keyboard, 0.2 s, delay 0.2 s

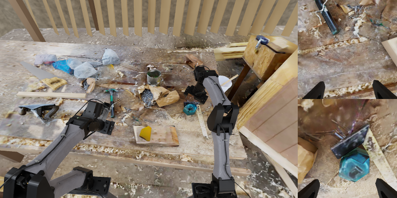R 307 746 596, -1 99 14, 84 9 -54, 91. L -215 717 385, 13 88 45, 96 0 -28, 78. Camera 852, 2 78 62, 100 -2 0

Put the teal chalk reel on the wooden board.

R> r1
